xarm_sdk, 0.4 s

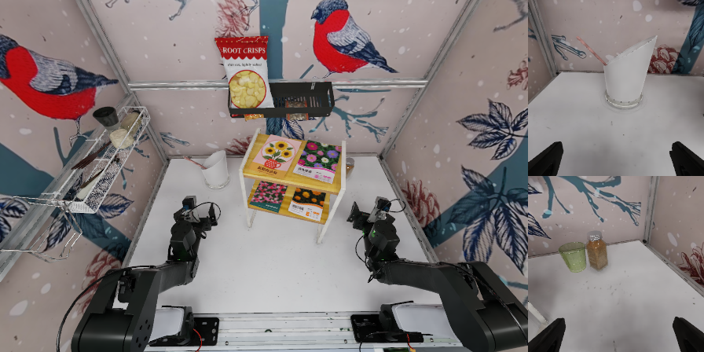R 354 -325 127, 95 -26 -17, -27 -96 -6, 92. L 366 301 131, 99 3 -17, 4 -100 2, 92. Camera -52 63 796, 65 0 -76, -1 -100 0
right.set_servo_cartesian([353.5, -325.0, 127.4, -161.8, -79.6, -33.6])
right.set_gripper_position(850)
left.set_servo_cartesian([366.5, 301.1, 130.7, 173.5, -80.4, 8.5])
left.set_gripper_position(850)

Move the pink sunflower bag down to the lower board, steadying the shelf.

right.set_servo_cartesian([312.9, -295.0, 157.2, -174.5, -82.9, -25.7])
left.set_servo_cartesian([338.5, 258.8, 156.5, 170.1, -83.2, 5.0])
left.set_gripper_position(804)
